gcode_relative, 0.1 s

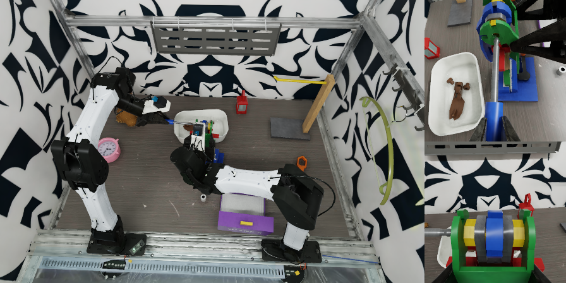R 325 15 239, 98 -10 -18, -10 -100 -1, 59. L 366 146 269, 5 -76 -65, -97 11 -21, 15. Camera -169 -36 925, 56 2 -82, 4 -100 0

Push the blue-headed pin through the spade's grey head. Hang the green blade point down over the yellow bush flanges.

T1 G91 G1 X0.0 Y0.0 Z0.0 A0.0 B0.0 C0.0 S18.6
T2 G91 G1 X-0.6 Y-3.1 Z-0.1 A0.0 B0.0 C0.0 S0.0
